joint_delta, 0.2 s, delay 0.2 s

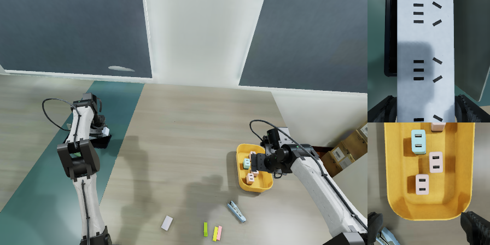R joints 7 82 75 -63 3 9, 317 -282 181, 35 -2 -94, -6 -100 0, 69. L joints 20 141 139 -72 -4 -78, 504 499 103, 24 15 -96, 96 12 26, 45. Camera -80 39 838, 69 2 -73, 7 -100 3

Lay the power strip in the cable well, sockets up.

R500500500500500500501 L516531559506522514455
